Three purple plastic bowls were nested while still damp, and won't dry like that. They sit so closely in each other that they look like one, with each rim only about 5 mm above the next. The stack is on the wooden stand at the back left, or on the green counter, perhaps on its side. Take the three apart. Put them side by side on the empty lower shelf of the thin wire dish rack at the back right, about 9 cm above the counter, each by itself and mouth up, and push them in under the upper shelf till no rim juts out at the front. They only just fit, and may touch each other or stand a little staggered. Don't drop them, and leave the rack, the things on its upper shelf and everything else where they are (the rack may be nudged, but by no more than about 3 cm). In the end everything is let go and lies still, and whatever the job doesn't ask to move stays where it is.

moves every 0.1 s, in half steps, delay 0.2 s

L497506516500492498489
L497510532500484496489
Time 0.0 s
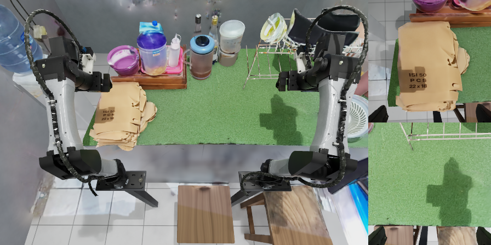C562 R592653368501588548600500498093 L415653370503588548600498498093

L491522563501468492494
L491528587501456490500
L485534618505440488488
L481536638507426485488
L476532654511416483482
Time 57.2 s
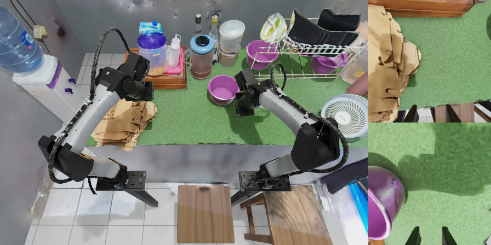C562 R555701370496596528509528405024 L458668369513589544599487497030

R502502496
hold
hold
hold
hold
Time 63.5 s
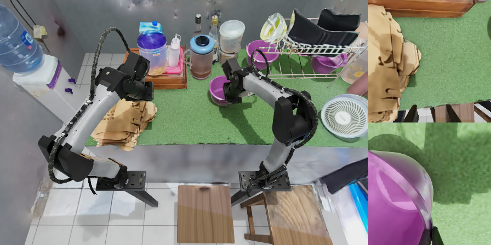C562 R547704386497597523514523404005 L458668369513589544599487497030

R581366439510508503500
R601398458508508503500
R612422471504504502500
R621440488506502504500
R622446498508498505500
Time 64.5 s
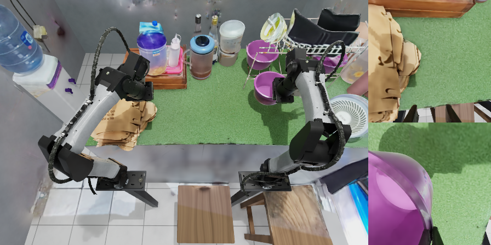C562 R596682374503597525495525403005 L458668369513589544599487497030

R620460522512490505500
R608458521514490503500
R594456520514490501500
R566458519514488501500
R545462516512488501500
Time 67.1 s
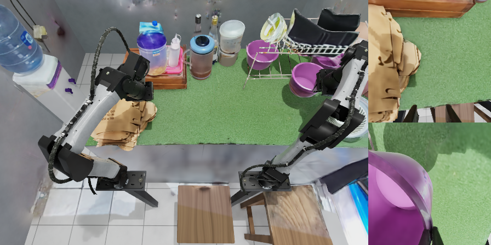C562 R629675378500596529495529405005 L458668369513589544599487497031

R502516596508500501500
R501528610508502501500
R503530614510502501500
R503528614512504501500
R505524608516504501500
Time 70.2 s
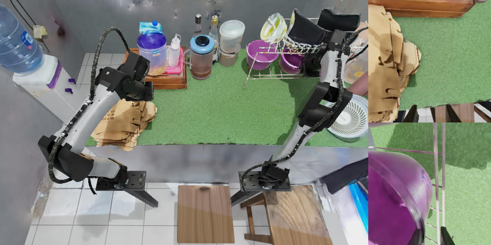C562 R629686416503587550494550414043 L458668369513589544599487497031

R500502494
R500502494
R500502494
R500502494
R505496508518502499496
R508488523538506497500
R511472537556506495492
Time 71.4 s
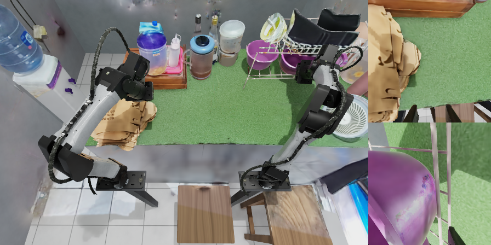C562 R629692421504571571491571430034 L458668369513589544599487497031

R514442545549502490500
R513444537541502491500
R512444529533502491500
R510444525527500492500
R508448521522500494500
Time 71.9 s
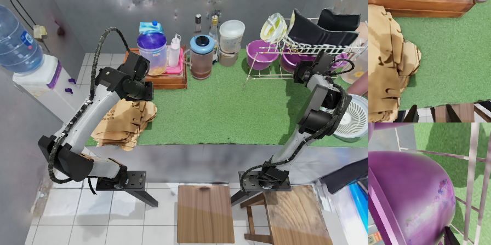C562 R630692426507555583492583445029 L458668369513589544599487497031

R507454517520500494500
R505458516518500495500
R505458516516498495500
R505464512514498495500
R503470508510498495500
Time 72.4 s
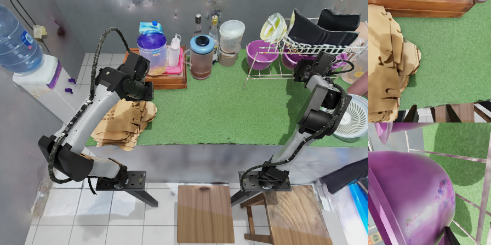C562 R631689428508551586493586450029 L458668369513589544599487497031

R504474506508500495500
R504480504
R504484502
R502486500
R502488500
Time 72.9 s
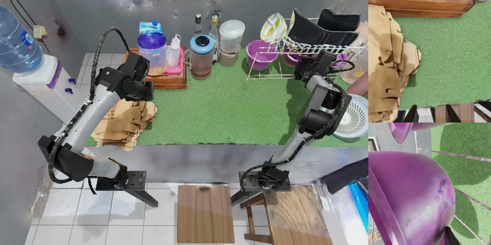C562 R631687429508548588494588453029 L458668369513589544599487497031

R502488500
R502488500
R502490500
R502492500
R502496500
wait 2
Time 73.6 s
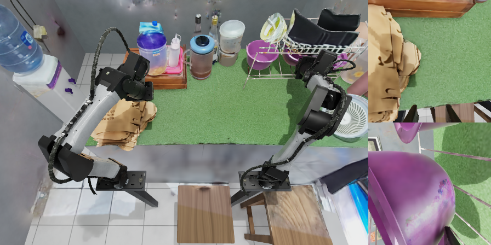C562 R631686429508547588495588454029 L458668369513589544599487497031

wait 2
R500510500496500500500
R498520500492500501500
R496530500490500503500
R494542500486500503500
R494552500482500503500
R492560501480500504500
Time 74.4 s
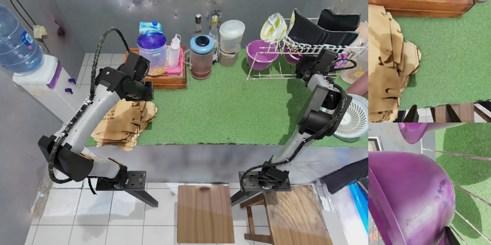C562 R631685429508547588495588453029 L458668369513589544599487497031

R494558502482500503507
R496558502484500503507
R494556504484500503512
R494554504484500505509
R495546508486500505513
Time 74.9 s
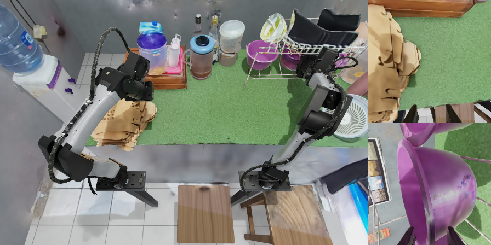C562 R631685429509549586495587451041 L458668369513589544599487497031

R495538512490500505509
R495532516492500503505
R497526518
R497526518
R498524520
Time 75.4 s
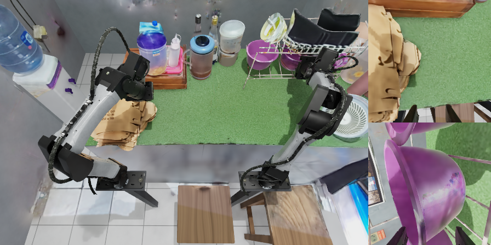C562 R631687428508554584494584447051 L458668369513589544599487497031

R495524518
R495522514
R493518507
R496516500
R498514496
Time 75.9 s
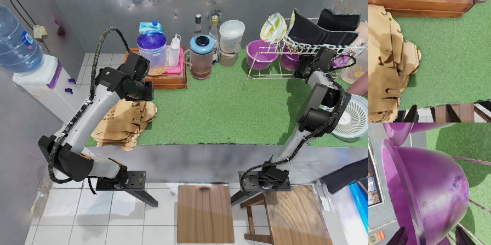C562 R631688431509553584494585447051 L458668369513589544599487497031

R500514496
R500514496
R500514494
R500512494
R498510494
R498510494
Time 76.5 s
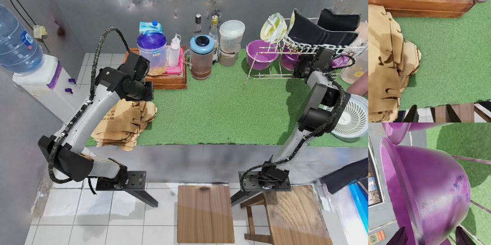C562 R631688431509553584494585447051 L458668369513589544599487497031

R498510494
R500512494
R500510494
R500510494
R500510496
R500508496
R500506498
R500504498
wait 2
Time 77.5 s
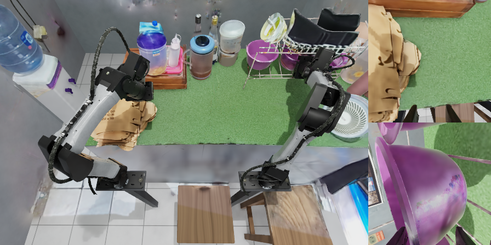C562 R631689430508554584494584446051 L458668369513589544599487497031

R499496490
R499490484
R500474470
R497452460
R513436441506502498494
R532430425508504495494
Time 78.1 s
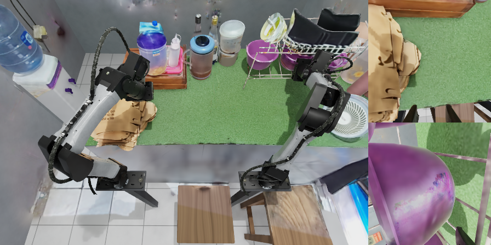C562 R630692427507557582492582443051 L458668369513589544599487497031

R566446420508506495488
R588468421508508495488
R602494446506510496488
R604508470506508496488
R604512500508506495488
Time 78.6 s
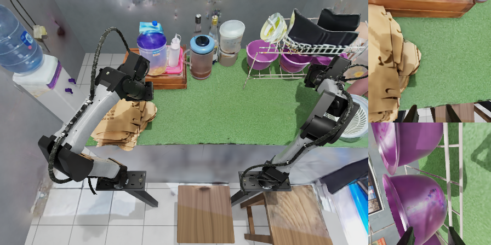C562 R644689412515557581487582445032 L458668369513589544599487497031

R612518517507506493488
R591502537509504491488
R568482551511502489490
R541468563513498489492
R531466566511498491500
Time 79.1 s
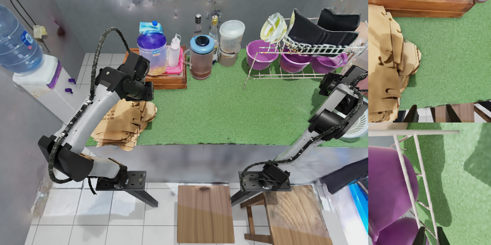C562 R664699413520559578481581444007 L458668369513589544599487497031

R519472561509498493500
R510476553508498495500
R508482544506500496500
R509484539
R511484539
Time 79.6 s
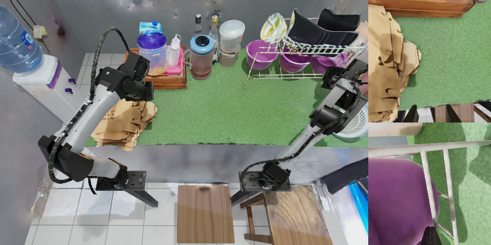C562 R667698423520556581484583447002 L458668369513589544599487497031

R511484541
R509482531
R506480522
R503478514
R503478512
